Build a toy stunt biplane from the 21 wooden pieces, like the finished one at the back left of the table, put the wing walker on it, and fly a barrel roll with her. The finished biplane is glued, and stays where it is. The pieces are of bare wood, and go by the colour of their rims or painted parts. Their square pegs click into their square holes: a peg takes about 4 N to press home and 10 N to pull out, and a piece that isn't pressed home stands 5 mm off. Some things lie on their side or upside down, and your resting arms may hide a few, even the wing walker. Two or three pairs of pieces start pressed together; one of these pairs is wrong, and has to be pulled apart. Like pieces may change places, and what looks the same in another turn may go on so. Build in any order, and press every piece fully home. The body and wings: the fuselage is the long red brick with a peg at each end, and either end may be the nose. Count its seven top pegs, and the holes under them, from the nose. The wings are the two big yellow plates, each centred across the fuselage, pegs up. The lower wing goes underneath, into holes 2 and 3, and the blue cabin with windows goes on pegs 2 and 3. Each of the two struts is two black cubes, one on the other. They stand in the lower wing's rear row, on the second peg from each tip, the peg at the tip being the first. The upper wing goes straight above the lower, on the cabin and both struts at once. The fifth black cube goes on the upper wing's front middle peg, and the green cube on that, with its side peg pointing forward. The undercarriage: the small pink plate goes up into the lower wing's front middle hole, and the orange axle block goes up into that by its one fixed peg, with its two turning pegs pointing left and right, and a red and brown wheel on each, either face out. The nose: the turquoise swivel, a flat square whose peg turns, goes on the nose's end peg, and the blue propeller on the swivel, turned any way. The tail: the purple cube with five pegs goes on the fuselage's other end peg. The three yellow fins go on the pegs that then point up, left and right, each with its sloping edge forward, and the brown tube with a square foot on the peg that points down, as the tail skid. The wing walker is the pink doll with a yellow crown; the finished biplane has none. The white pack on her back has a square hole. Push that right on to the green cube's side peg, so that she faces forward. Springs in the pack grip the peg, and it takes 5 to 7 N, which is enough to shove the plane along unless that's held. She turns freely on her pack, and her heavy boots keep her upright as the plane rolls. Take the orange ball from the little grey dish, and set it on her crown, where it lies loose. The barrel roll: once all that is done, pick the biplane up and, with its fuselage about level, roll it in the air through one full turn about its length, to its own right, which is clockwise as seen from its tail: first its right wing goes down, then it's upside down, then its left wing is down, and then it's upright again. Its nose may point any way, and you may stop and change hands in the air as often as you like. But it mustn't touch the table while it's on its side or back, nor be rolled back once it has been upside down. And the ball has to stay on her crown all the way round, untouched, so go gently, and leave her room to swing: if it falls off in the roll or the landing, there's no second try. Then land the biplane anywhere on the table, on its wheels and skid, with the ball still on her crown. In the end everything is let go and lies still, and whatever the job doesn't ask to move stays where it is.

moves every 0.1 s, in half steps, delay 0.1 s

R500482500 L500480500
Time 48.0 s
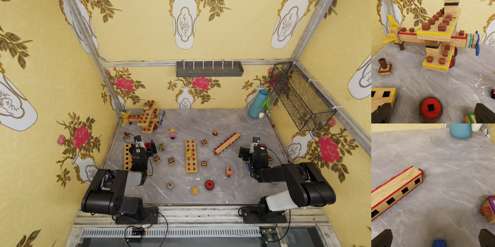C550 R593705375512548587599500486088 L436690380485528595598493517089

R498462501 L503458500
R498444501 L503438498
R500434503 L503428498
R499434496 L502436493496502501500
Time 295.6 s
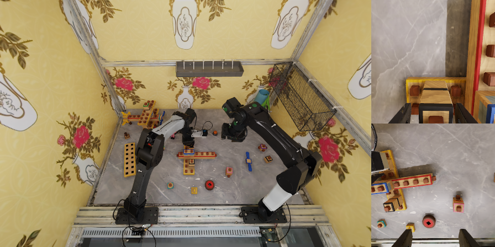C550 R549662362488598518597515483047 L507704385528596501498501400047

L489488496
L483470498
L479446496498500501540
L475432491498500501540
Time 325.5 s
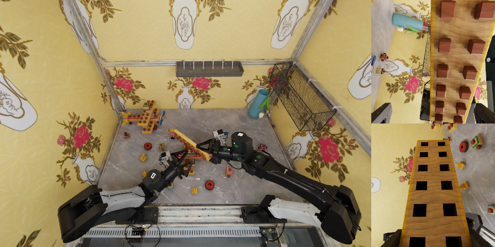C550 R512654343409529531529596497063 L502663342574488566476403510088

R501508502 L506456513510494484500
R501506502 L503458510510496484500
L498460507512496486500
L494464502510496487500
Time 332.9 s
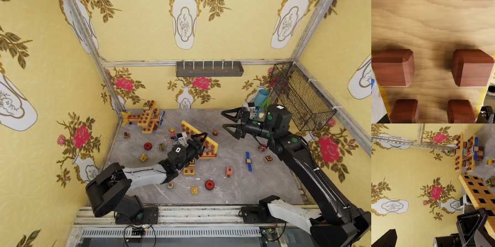C550 R536620359416518552522597501079 L523656363571503570499400505063

R496528495489496496500 L514570534484502564490
R496528495489496496500 L508572529484504564490
R496526495489496496500 L502572522483506562490
R498520497492498496500 L494572518481508563490
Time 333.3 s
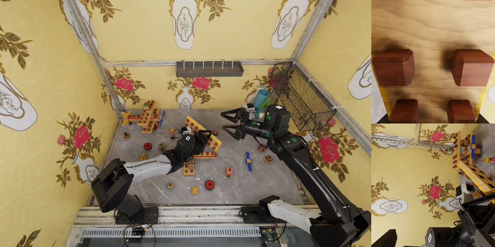C550 R536622359416521550524597498079 L528662369568528568529405510063

R498514497 L487572513481508563490
R499506498 L481570508480510562490
L473570501479510560490
L468572498477512561490
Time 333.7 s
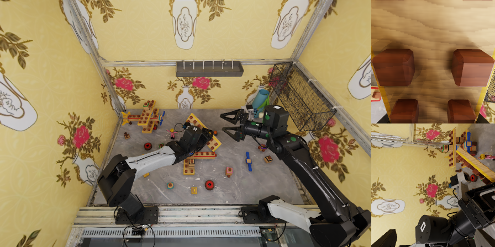C550 R536624359416523549525597496079 L528666372562546563550414514063

L461570493476512560490
L457568488476514560490
L451568483475516558490
L447568478472516558490
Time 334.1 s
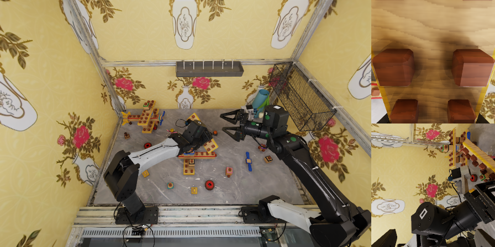C550 R536624359416523549525597496079 L525672373552566554570431516063

L443570473471518556490
L441570470469518558490
L437574466468520556490
L435574462467520554490
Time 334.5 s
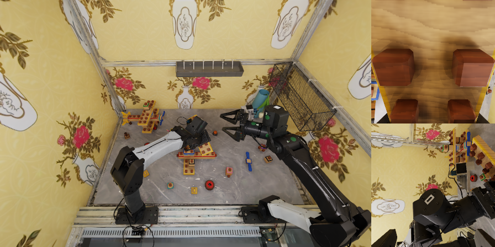C550 R536624359416523549525597496079 L521678372540581542586451515063

L429572459465522553490
L427568456463522553490
L427560453460522549490
L428556450459524548490
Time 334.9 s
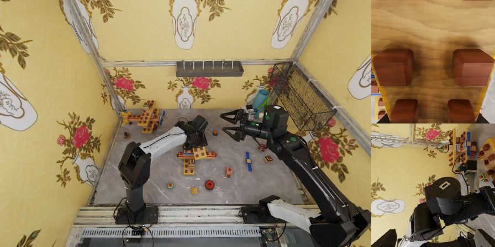C550 R536624359416523549525597496079 L514686369525593527595471510063

L427550446459522545490
L429544446459520542490
L433538448464516539490
L445536457472512530490
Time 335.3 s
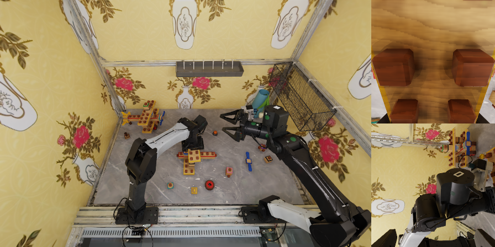C550 R536624359416524549525597496079 L508691365511599510599489501063

L456534463479506522490
L462534469484502518490
L465538472485500517490
L465542472485498517490
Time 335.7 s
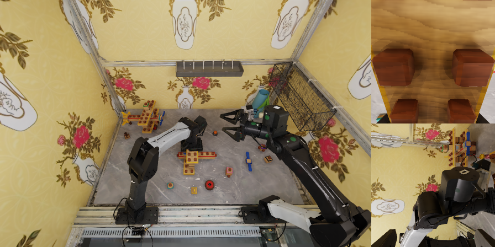C550 R536624359416524549525597496079 L506693364508599507600493497063

L467544475485498517490
L469540476487498516490
L470536478487498516490
L469530476487498516490
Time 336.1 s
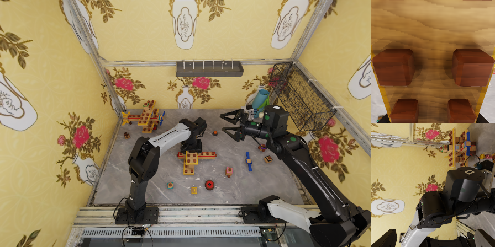C550 R536624359416523549525597496079 L506695363507600506600493497063

L470526478488496514490
L470526478488496514490
L470524478488496514490
L471522480490496513490
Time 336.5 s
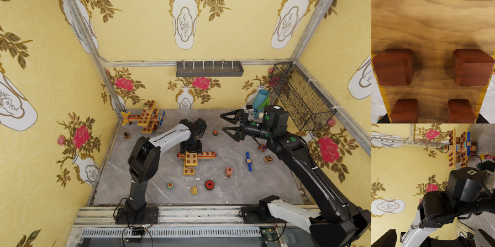C550 R536624359416523549525597496079 L505697362505600504600495497063

L476514483490496510490
L484506490495498507490
L491500495
L496500498
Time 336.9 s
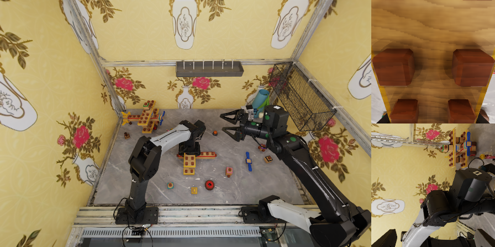C550 R536624359416523549525597496079 L502699360502600500600498498063

hold
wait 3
L500498500
L499500498500498500490
hold
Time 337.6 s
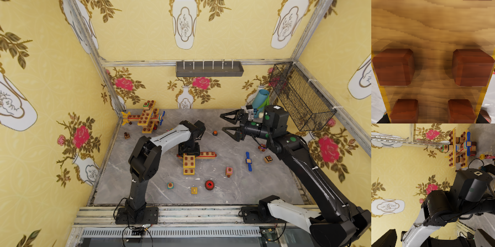C550 R536624359416523549525597496079 L502700360500600500600500498063

hold
L501498502
hold
hold
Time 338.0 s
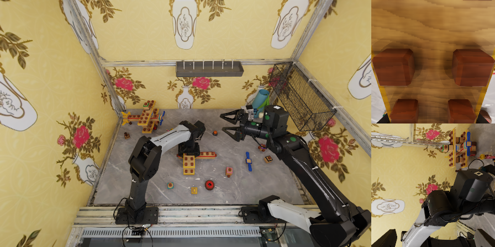C550 R536624359416523549525597496079 L502700360500600499600500499063

hold
L501500502
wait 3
L501502502
L501504502
L501504502
L500504500
L500506500
L500508500
L500506500
L500506500
L500506500
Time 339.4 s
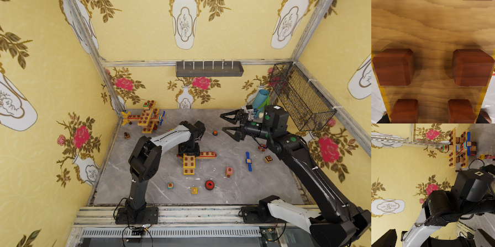C550 R536624359416523549525597496079 L502700360500600500600500499063

L500506500
hold
hold
hold
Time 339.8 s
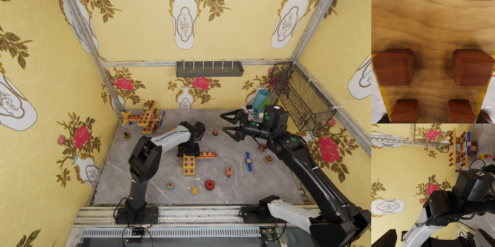C550 R536624359416523549525597496079 L502701360500600500600500499063

L490522485491500505490
L480544472483500511490
L472562458475500517490
L463580443466500522490
L449598426457500529490
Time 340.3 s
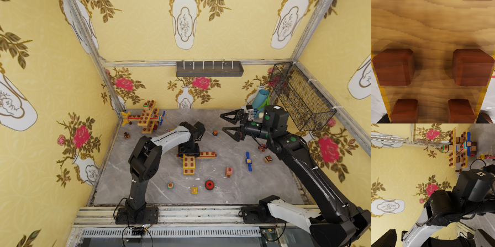C550 R536624359416523549525597496079 L502702360501600500600499499063

L436614406446500535490
L437608410449500535490
L500500500500500500490
L500500500
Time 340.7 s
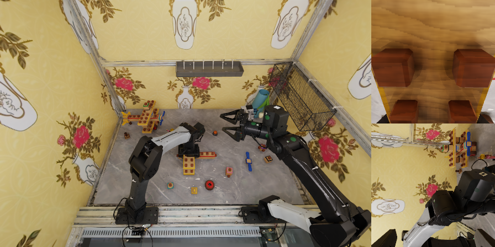C550 R536624359416523549525597496079 L502703360501600499600499499063

L499504498
L498504497
L498504497498500501517
L498504497498500501517
L498504497498500501516
hold
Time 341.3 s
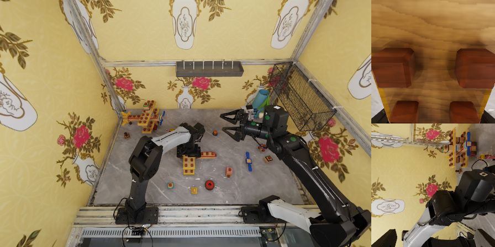C550 R536624359416523549525597496079 L501703359500600499600500499079

R512522519493510495484 L501492502
R523544535488518491484 L504484502
R530560548484524487491 L502478503
R537576557479530483500 L502470503
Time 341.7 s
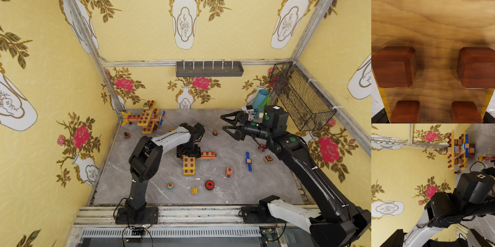C550 R537625360418525551526596494064 L501703359500600499600500499079

R547584562478534482500 L504468502
R548580554478532482500 L502470499
R552582550478532479500 L500468500
R554584546478532479500 L499464498
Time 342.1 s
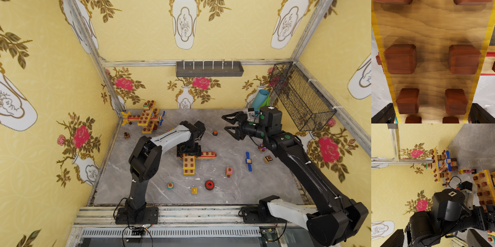C550 R543636369429536561531593481064 L502700360500600499600500499079

R553580542478530479500 L500462500
R560586537477530477500 L500456500
R563588534477530477500 L500452497
R561582528477528477500 L499454496
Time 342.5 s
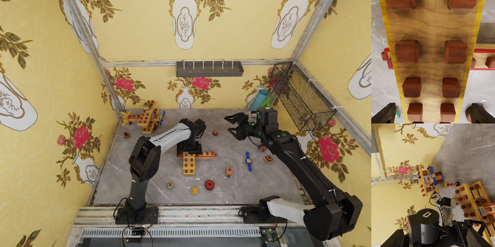C550 R549644374440545566535589470064 L502696360500600499600500499079

R564586526476528476500 L496456495
R567586524476530476500 L496458495
R565582518477528477500 L496460495
R570586511475528474500 L499462496
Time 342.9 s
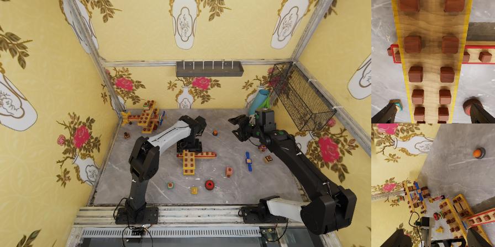C550 R557654378454556569538583458064 L502691360500600499600500499079

R573586509473528473500 L496464495
R569580507475526474500 L496466495
R574584500473526473500 L496474495
R577586495472528471500 L496484495
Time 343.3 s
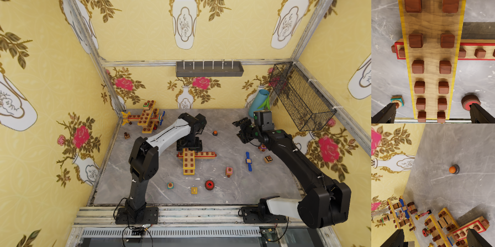C550 R566665381470567568540573445064 L502687360500600499600500499079

R572578491475524474500 L496488495
R576580486472526471500 L499488496
R580580482471526470500 L499488496
R575574482473524473500 L498488497
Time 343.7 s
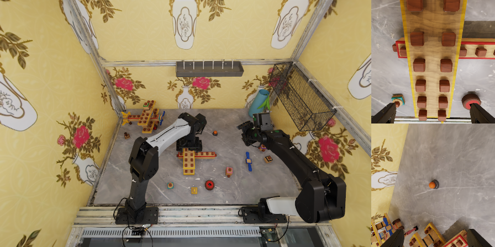C550 R574673381483574565540565435064 L502687360500600499600500499079

R579576474469524471500 L498488497
R582576468468524469500 L499488496
R575568469470520472500 L498488497
R579570461466522470500 L500488497
